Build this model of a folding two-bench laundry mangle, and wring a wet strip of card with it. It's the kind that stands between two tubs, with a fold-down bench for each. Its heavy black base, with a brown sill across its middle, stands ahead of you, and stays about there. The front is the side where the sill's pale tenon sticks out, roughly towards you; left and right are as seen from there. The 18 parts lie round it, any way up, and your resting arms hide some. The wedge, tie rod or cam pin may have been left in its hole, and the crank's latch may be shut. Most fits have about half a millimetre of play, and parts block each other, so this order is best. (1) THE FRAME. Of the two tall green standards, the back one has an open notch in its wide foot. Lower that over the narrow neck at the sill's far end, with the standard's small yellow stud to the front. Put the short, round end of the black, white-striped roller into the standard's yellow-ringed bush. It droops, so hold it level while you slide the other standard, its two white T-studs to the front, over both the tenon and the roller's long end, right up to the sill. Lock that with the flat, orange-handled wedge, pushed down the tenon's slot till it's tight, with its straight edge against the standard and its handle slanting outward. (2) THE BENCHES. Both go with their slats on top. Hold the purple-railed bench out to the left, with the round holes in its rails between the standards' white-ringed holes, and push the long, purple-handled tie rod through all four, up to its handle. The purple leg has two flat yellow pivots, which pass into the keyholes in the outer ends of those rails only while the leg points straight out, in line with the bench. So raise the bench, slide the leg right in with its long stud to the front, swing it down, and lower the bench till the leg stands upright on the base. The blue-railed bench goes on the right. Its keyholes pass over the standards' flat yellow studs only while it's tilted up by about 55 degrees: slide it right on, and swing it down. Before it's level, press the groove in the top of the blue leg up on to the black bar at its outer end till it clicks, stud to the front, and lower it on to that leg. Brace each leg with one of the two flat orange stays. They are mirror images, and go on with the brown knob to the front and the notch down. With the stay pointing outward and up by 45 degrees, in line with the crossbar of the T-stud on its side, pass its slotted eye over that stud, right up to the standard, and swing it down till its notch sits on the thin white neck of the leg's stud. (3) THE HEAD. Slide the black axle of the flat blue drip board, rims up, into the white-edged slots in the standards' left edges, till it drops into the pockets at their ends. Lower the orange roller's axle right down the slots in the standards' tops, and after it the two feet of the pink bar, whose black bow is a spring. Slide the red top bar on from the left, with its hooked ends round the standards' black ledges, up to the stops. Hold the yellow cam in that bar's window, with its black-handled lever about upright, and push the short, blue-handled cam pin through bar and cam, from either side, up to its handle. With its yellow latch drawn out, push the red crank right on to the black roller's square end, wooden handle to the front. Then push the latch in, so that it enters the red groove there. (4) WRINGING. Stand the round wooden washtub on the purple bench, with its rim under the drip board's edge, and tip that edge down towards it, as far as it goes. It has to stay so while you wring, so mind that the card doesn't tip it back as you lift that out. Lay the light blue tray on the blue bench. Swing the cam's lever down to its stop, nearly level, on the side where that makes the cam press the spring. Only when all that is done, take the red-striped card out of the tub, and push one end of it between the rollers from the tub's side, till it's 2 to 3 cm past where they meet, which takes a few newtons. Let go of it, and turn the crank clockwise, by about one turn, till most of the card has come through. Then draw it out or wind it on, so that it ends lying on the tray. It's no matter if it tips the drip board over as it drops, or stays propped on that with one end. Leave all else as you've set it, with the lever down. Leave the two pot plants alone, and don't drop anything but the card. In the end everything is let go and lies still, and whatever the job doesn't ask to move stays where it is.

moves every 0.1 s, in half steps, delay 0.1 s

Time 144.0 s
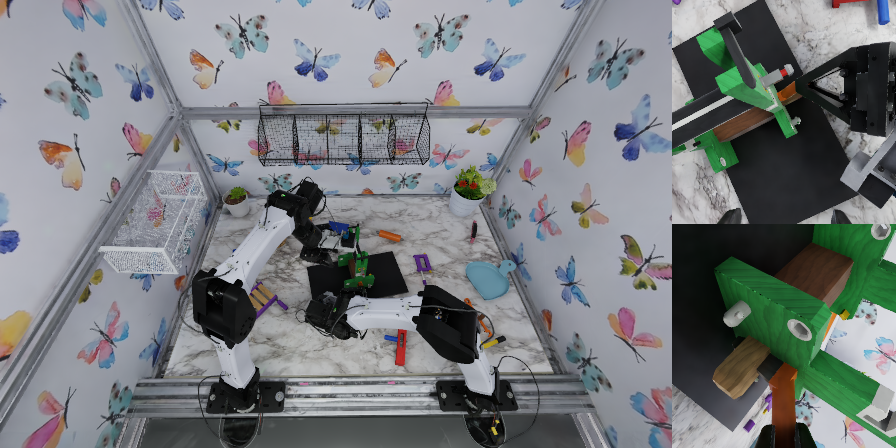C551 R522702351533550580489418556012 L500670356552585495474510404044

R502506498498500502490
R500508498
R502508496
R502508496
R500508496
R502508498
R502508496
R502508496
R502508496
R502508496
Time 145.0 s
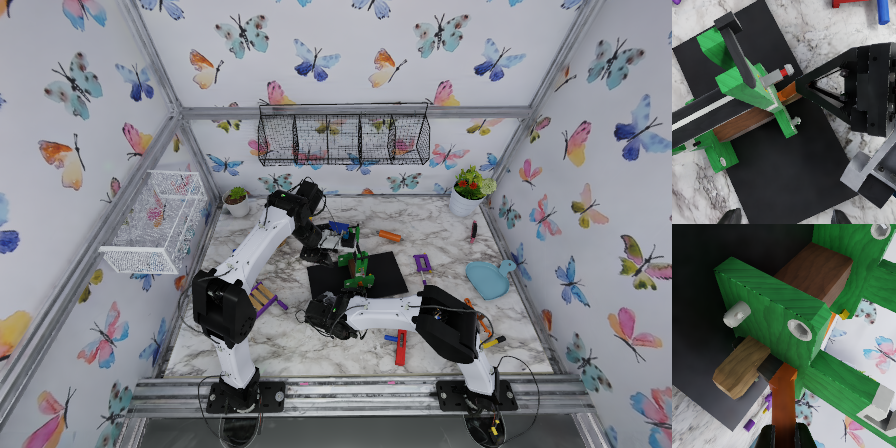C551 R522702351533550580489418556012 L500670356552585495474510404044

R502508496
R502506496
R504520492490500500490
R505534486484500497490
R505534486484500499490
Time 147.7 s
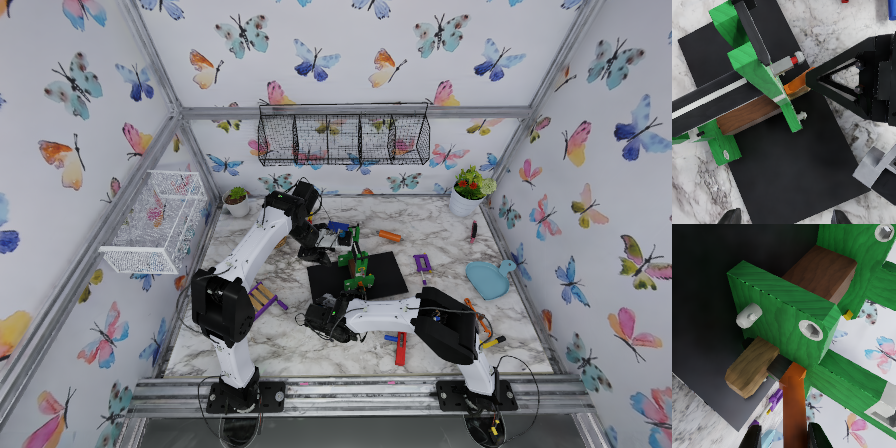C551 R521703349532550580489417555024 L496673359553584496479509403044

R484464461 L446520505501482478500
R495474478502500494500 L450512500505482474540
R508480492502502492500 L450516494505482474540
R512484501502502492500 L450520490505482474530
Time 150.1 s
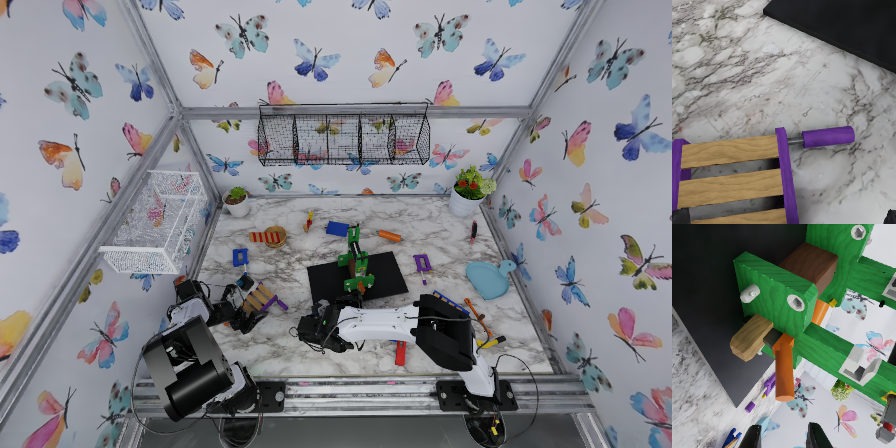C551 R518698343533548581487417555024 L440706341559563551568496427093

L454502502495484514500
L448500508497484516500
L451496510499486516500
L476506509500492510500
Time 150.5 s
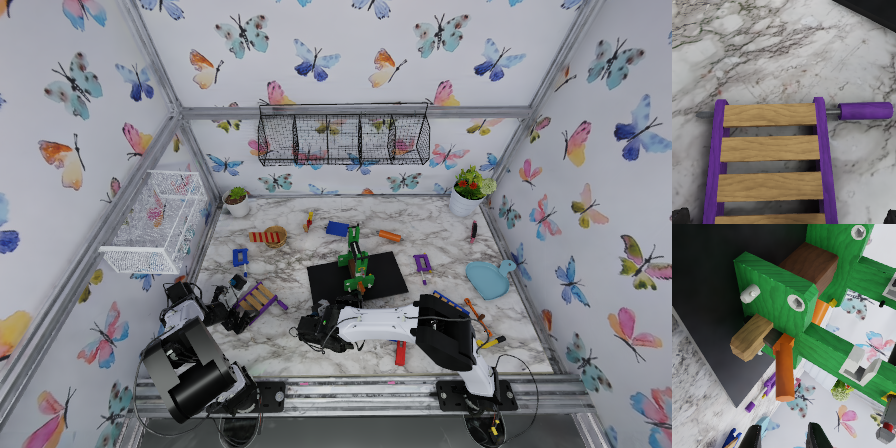C551 R518698343533548581487417555024 L432707341550567554574499433093

L494514508498496504500
L506516508
L512518507
L516518505
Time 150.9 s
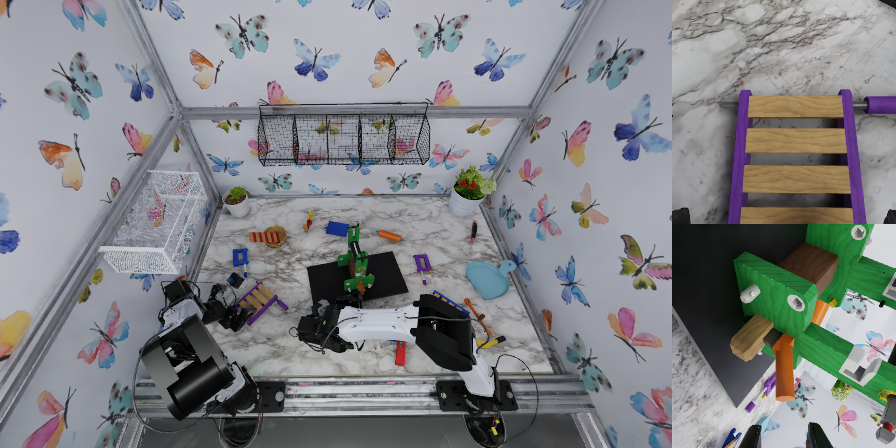C551 R518698343533548581487417555024 L430708343547569556576501435093

L516522503
L516522503496500500500
L514518501
L510512498
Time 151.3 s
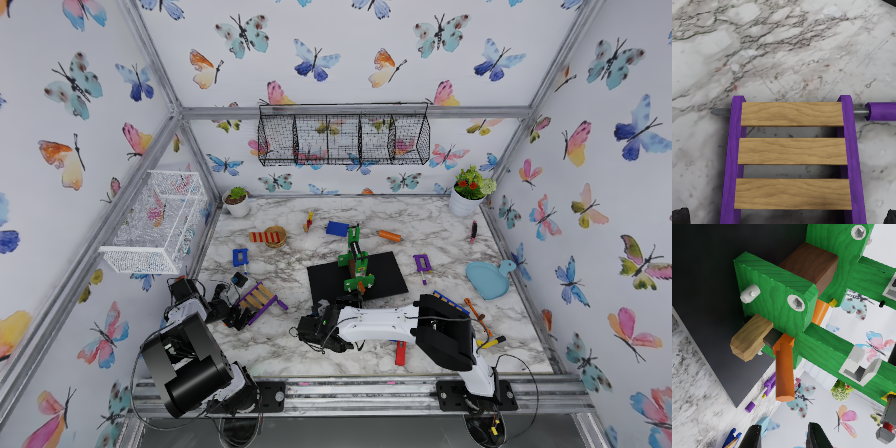C551 R518698343533548581487417555024 L432710344547569555576500435093

L506510494
L508510492
L508510490
L508510490
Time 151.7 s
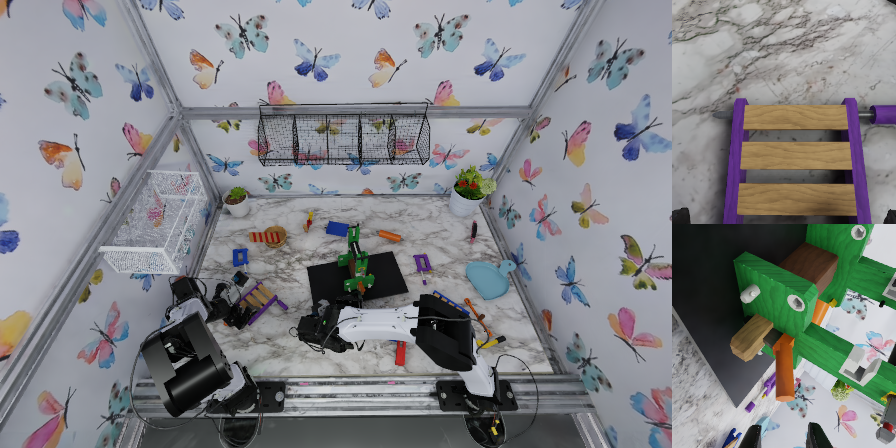C551 R518698343533548581487417555024 L432710345546570555576500435093

L508508492
L504502496
hold
hold
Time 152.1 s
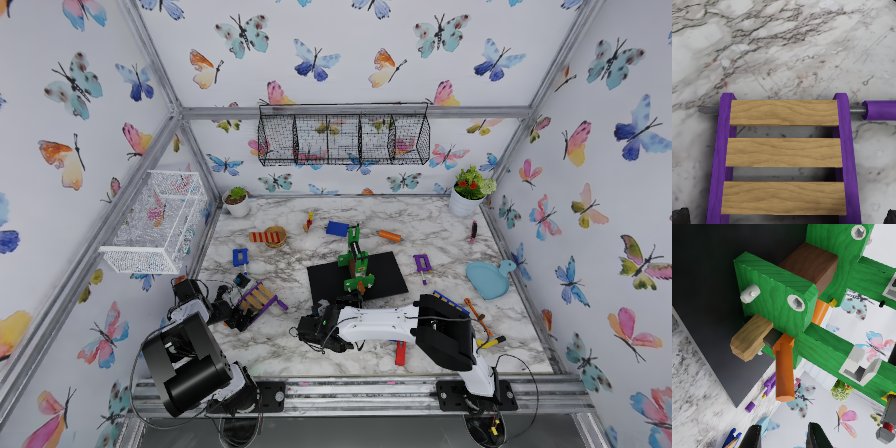C551 R518698343533548581487417555024 L433711343547570554576499435093

hold
L507510512
L517522523502502500500
L521532529
L517536531
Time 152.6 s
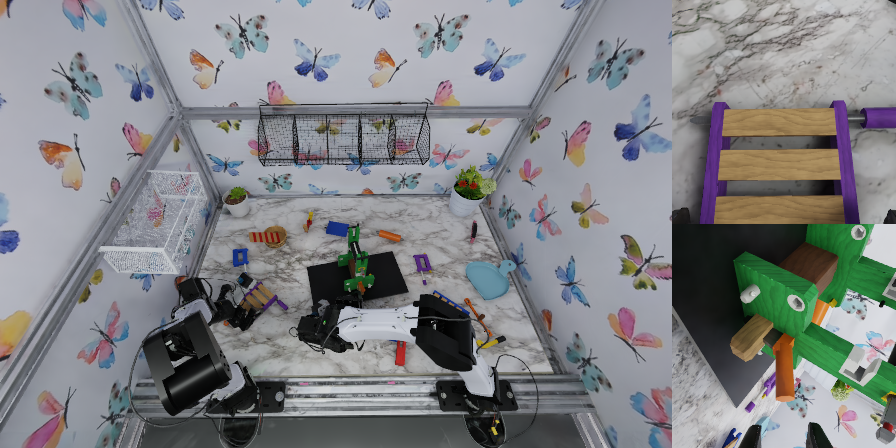C551 R518698343533548581487417555024 L435713345548570553575499434093

L507528528
L505524522
L499512518
L495506514
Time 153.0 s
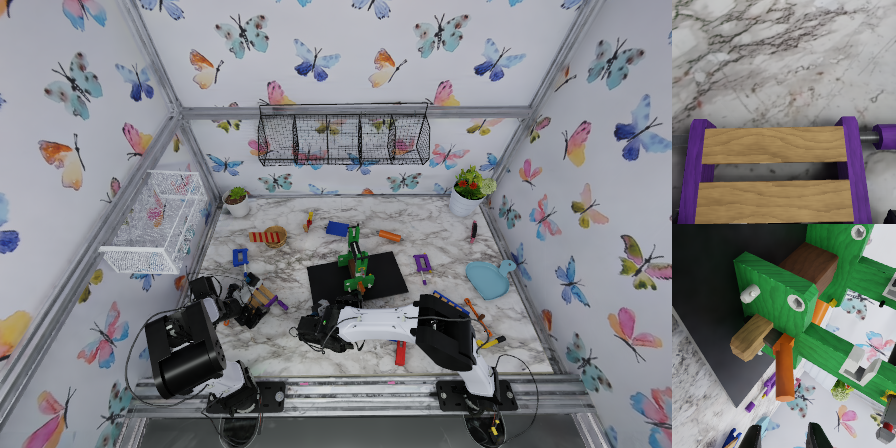C551 R518698343533548581487417555024 L438718348548570553575498434093

L496504508
L498504504
L498504502
L500506500
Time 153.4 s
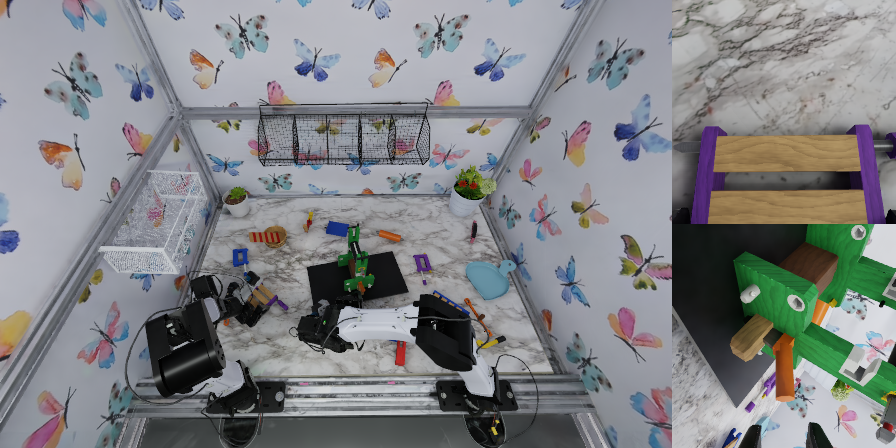C551 R518698343533548581487417555024 L437718349547569554575500434093

L500504500
hold
hold
hold
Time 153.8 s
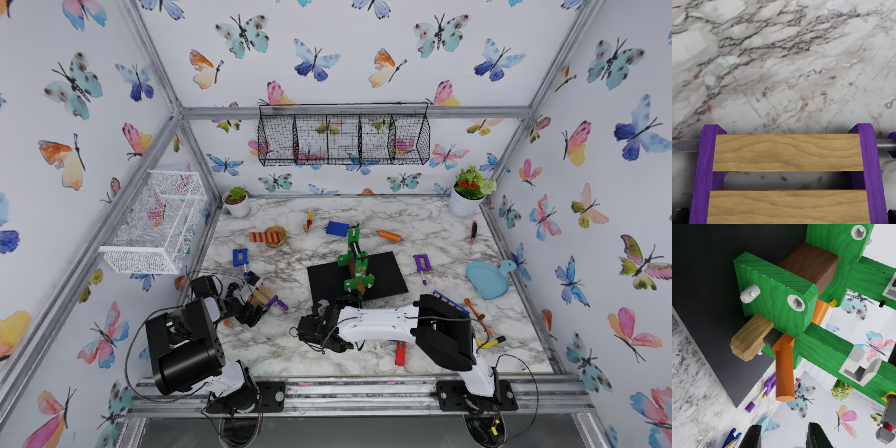C551 R518698343533548581487417555024 L437718349547570554576500435093

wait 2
L500500500500500500460
L500500500500500500460
L500500500500500500460
L500500500500500500460
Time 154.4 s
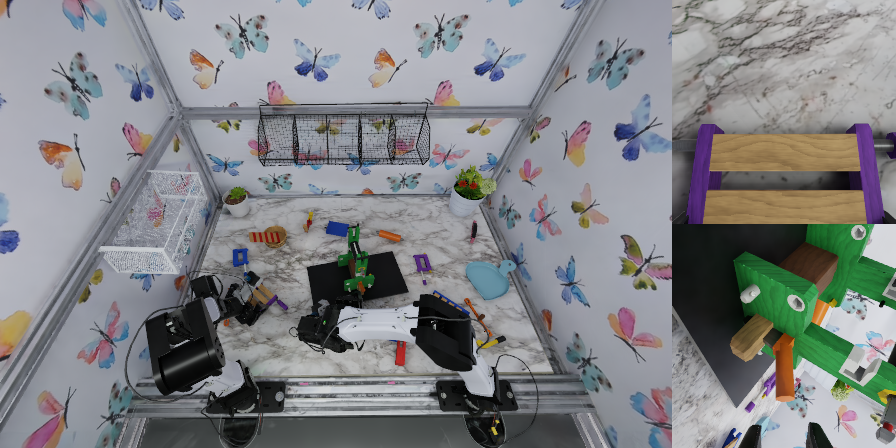C551 R518698343533548581487417555024 L437718349547570554576500435083

L500500500500500500460
L498490500
L498482500
L498468500
L498452502
L496436506
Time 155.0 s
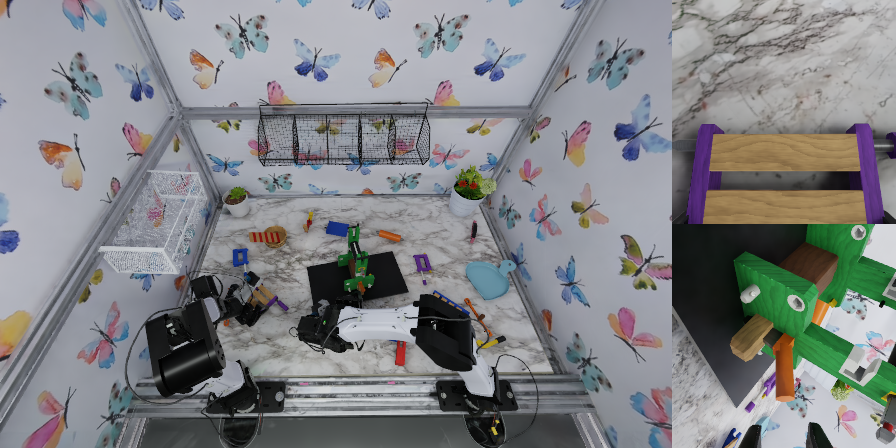C551 R518698343533548581487417555024 L438717348548570553576498435083

L494426510
L496444508
L500466502
L502482500
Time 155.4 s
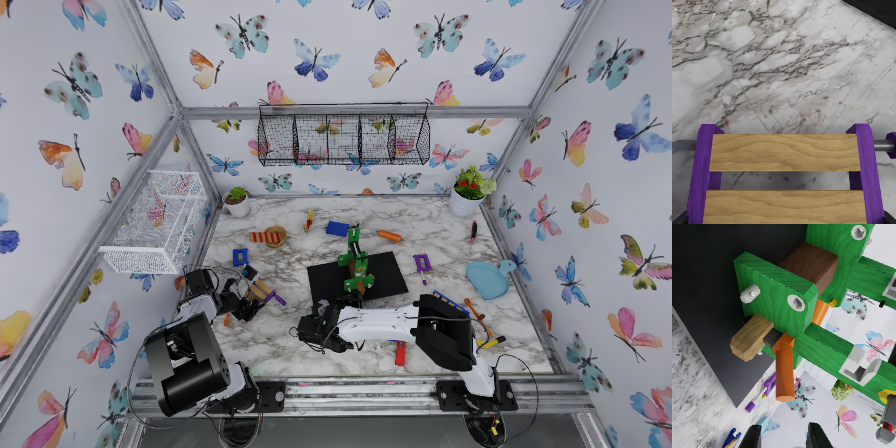C551 R518698343533548581487417555024 L437710349547570554576499435083

L500484502
L496482506
L496482508
L496482510506500502490
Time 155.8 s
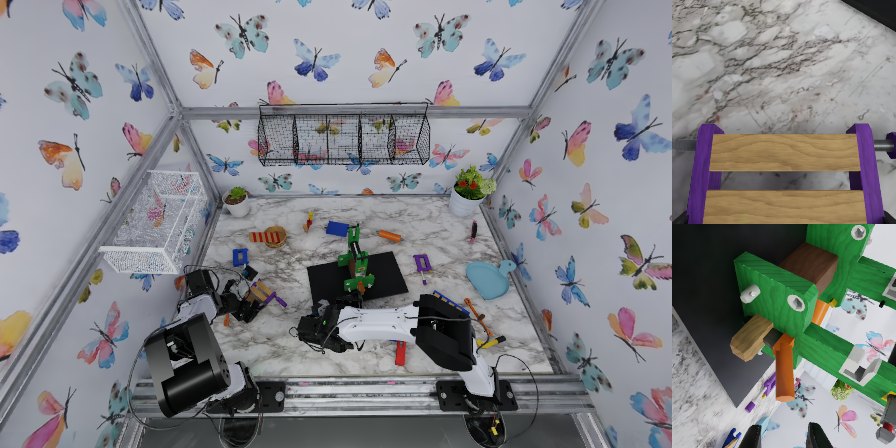C551 R518698343533548581487417555024 L438710348548571552576497435083

L496484510506500502490
L498490506
L500496502
hold
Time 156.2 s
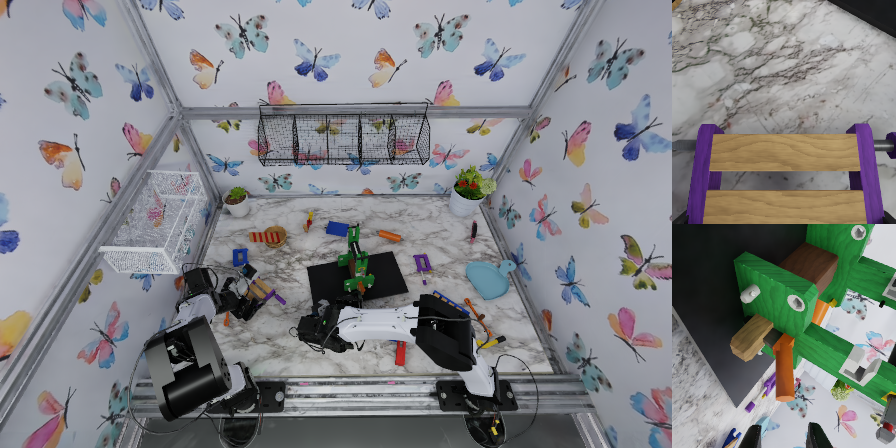C551 R518698343533548581487417555024 L437708349547570554576499435083

hold
R490500498501502514500 L519482519510502490490
R478498495505504526500 L538466538521504481490
R478498495505504528500 L538464538523506481490
R472494491504504536513 L555460533525510475490
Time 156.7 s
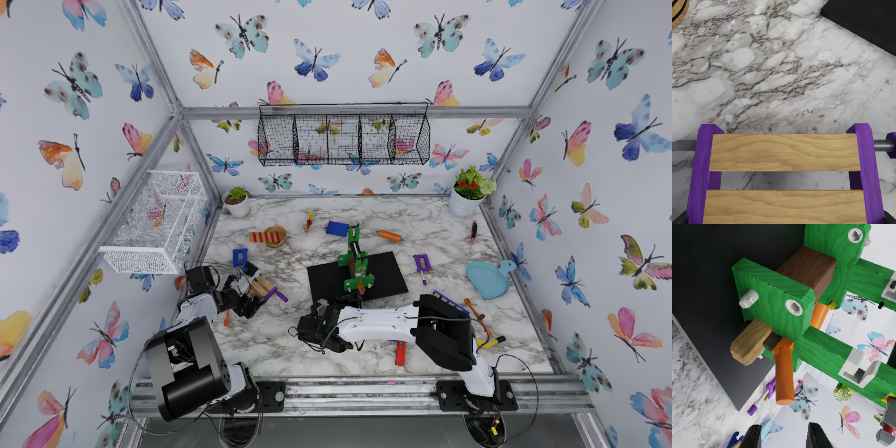C551 R517698343531549581490416554024 L440706352549566556575500434083

R469488487506504542513 L569462525523514471490
R471484485506504542507 L571466517521516473490
R469474485506506546500 L580466508519520471490
R465468482506506552500 L582464502517522471490
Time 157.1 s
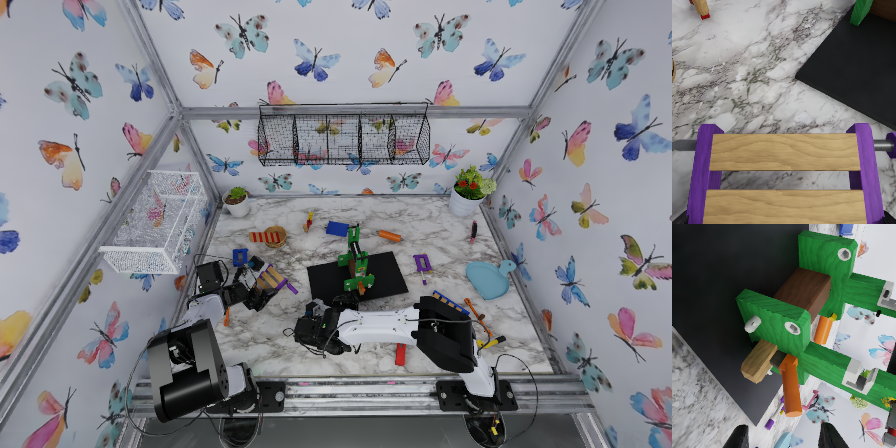C551 R514699342527550582501415552036 L448701356559556558571499430083

R471470485504504546500 L570468497515520475490
R467468482504504550500 L573468489513524473490
R465466482503504554500 L575466484513526473490
R471472485502504546500 L563472483511522476490
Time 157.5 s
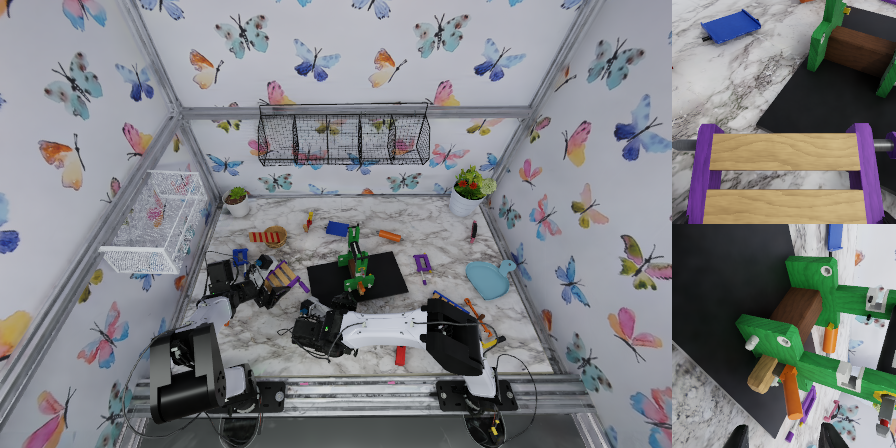C551 R509697340518553583519415550036 L460696356572544554562496422083

R465466482502504552500 L561474479511522478490
R461462480501506556500 L555474479509522478490
R457458476501506562500 L541482482507516484490
R453452474501506566500 L527488487505512488490
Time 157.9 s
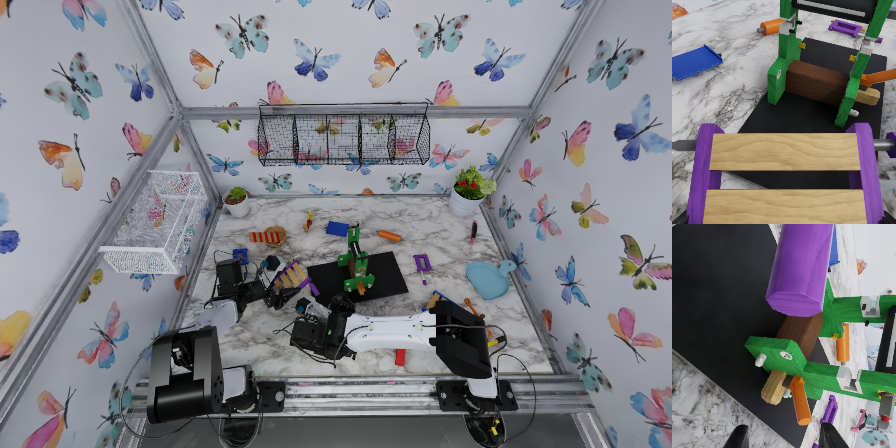C551 R505694338509554583535420549036 L469692353581535548553493415083

R453448474499504568500 L510496490504506492490
R453446474499504570500 L506500492502504494490
R455444474497504568500 L504502492
R455444474495504568500 L504504492
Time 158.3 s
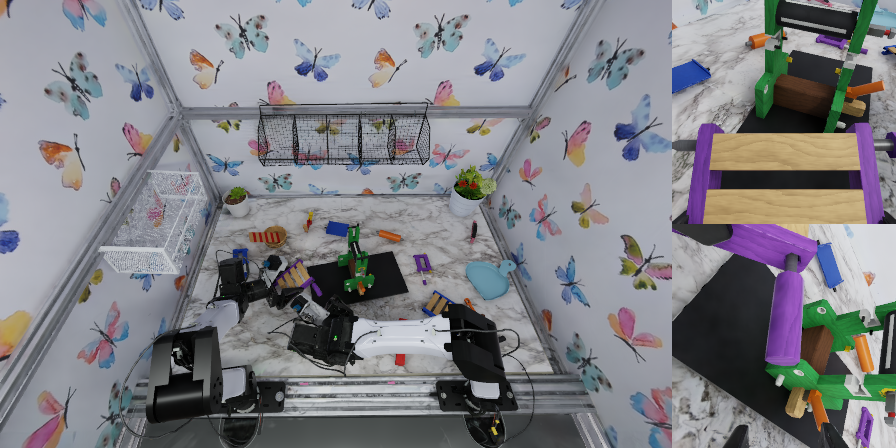C551 R499689334496555584555431548036 L471691353583531546550493414083

R455444474495502564500 L504504492
R459446476495500560500 L502504496
R467452480496500550500
R474468495496500538500
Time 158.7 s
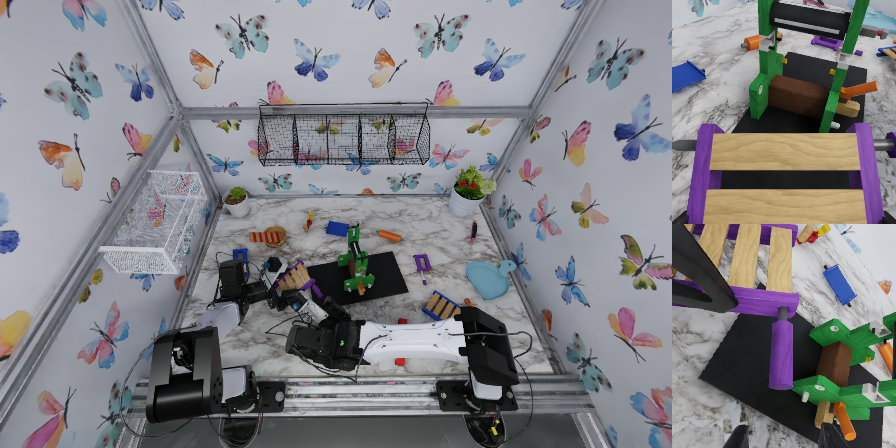C551 R493684331484553583570446548036 L471691352584530545549492413083

R482480507497500528500
R487488513497500522500
R489490514497500518500
R491488518499500516500
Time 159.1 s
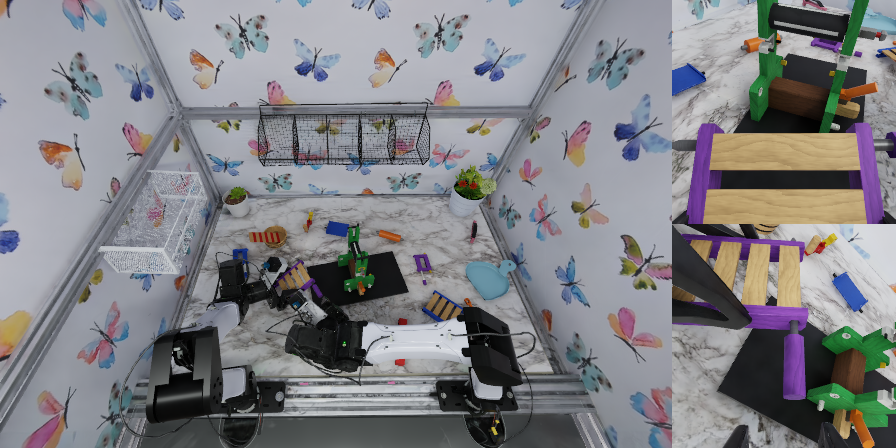C551 R491684331480553582573453549036 L471691352584530545549493413083

R491490518499500514500
R491494516499500514500
R491494512499500512500
R492496508499500512500
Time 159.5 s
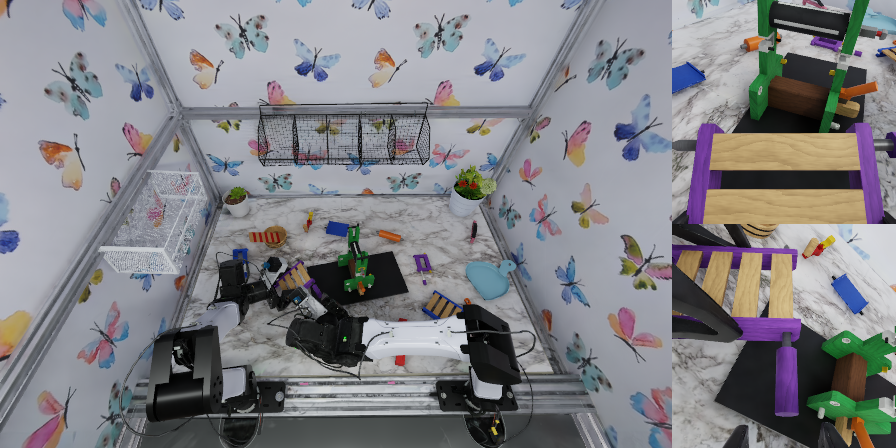C551 R490684333479553582575454548036 L471691352584530545549492413083

R492496504500498510500
R494496504500498510500
R494496504500500510500
R496494504500500510500
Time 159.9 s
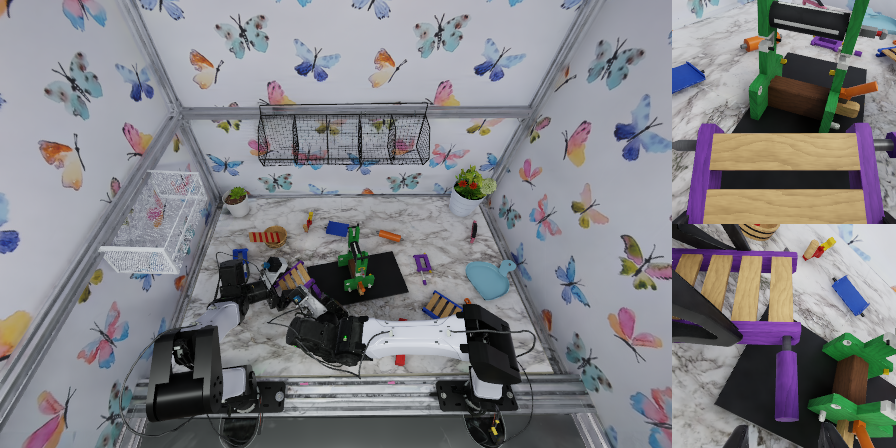C551 R490684334478552582575455548036 L471691352584530545549492413083

R494492502500500508500
R496492502500500506500
R498492500
R500492500
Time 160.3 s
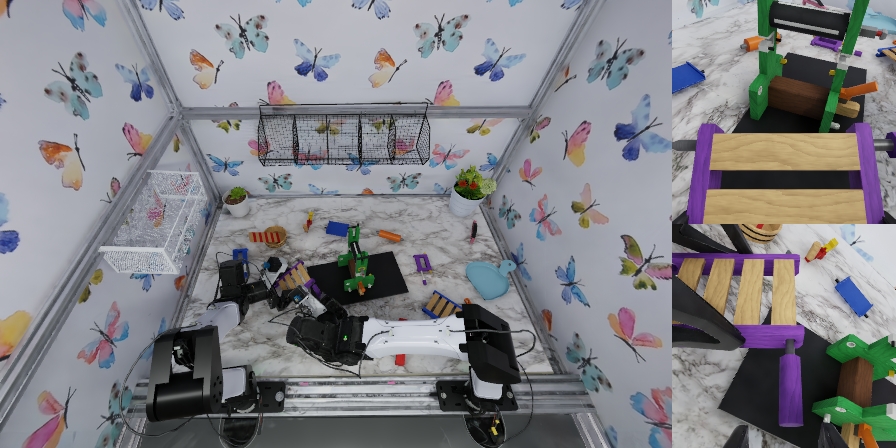C551 R489684334477552582576457549036 L471691352584530545549492413083

R502492500
R502494500
R502494500
R502494500
R502494500
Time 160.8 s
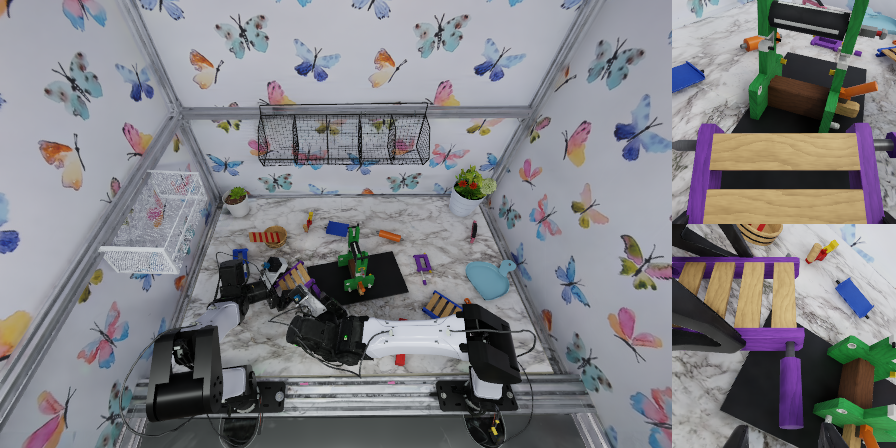C551 R489684334477552582576457549036 L471691352584530545549492413083

hold
hold
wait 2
R499506514498502500500
R497510526496504500500
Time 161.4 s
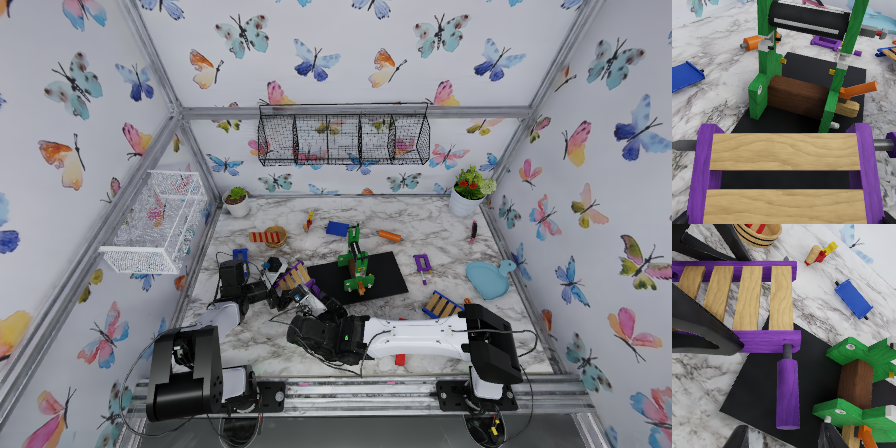C551 R489683334476552582577458549036 L471691352584530545549492413083

R497512530
R489516527
R481518519
R477520515
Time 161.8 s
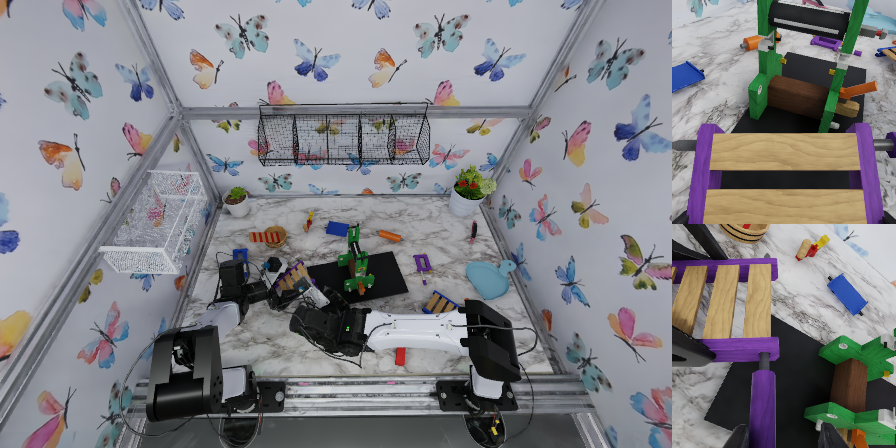C551 R491684339479553582578459547036 L471691352584530545549492413083

R475524515
R477522513
R477522513
R477522515
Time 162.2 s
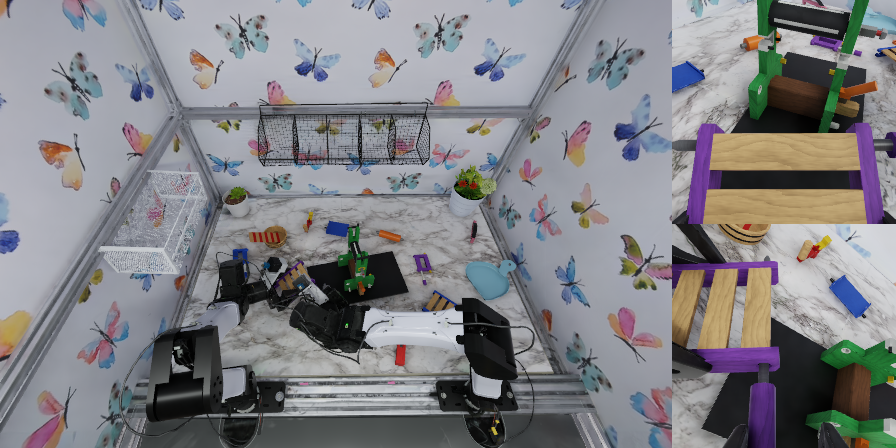C551 R490685341478553582578459547036 L471691352584530545549492413083

R477520513
R480518509
R480514503
R482514503500498500464
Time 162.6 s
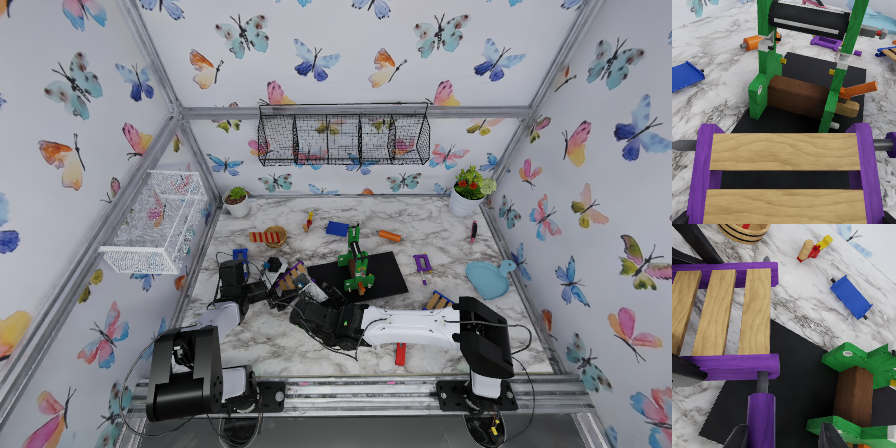C551 R490686342479553582578459547036 L471691352584530545549492413083

R482514503500498500464
R492510510504502496485
R496506510504502496488
R498504506504502498488
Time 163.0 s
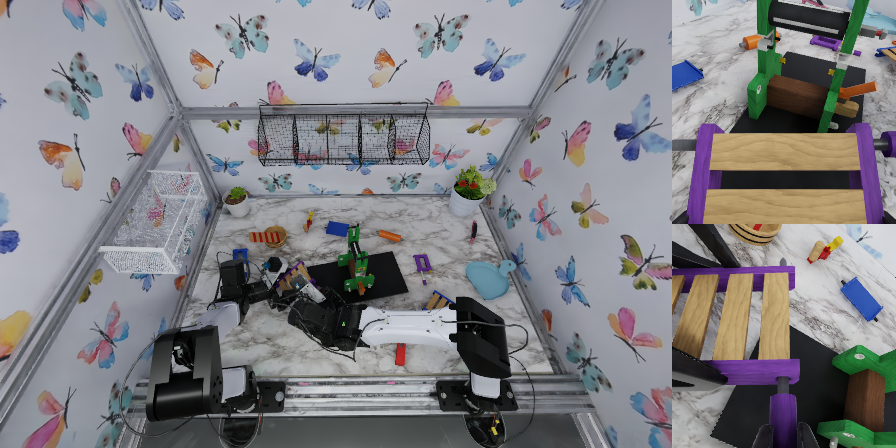C551 R488687342476554581578461549013 L471691352584530545549491413083

R500504502502502498488
hold
hold
hold
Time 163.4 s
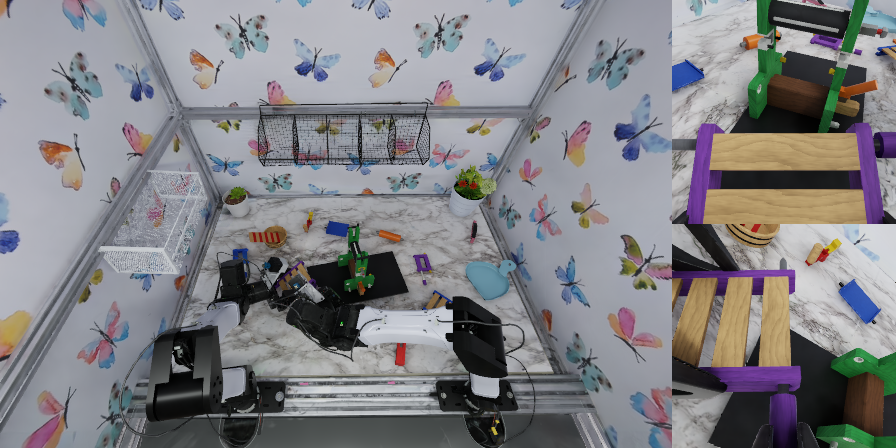C551 R487688342477553582578459548013 L471691352584530545549492413083

hold
R502504496
R502506492498500496490
R507506482
R509506476500500498490
R513508475
R515508479500498498490
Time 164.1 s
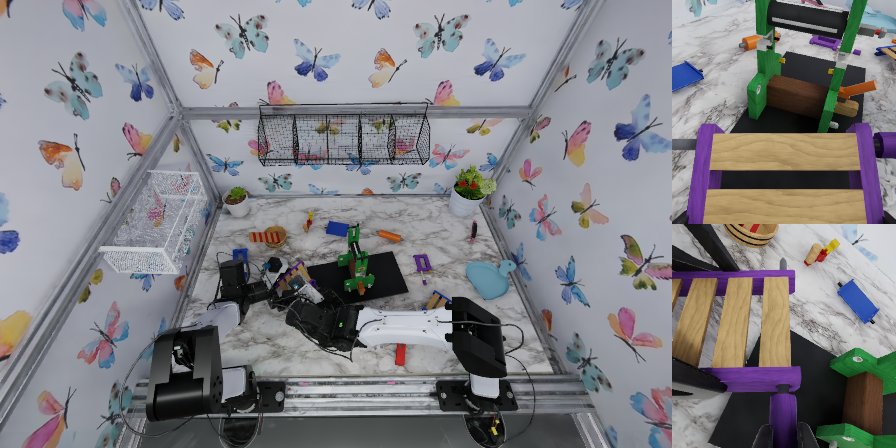C551 R487687342478552582578459547013 L471691352585530544548493413083

R515508483498494498490
R515508483496492496490
R515506485492492494490
R515504483490492492490
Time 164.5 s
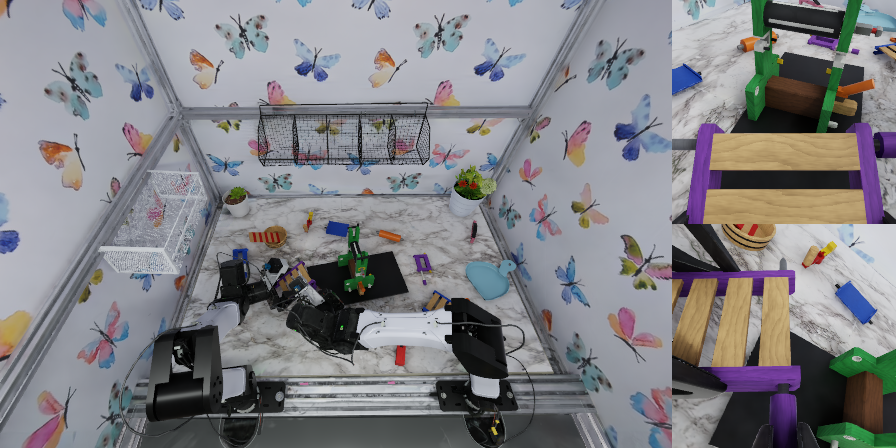C551 R487688342477551583579459546013 L472691352585530544547494412083

R513504483488494491490
R511504478488496491490
R509502478490498492490
R511506480492500494490
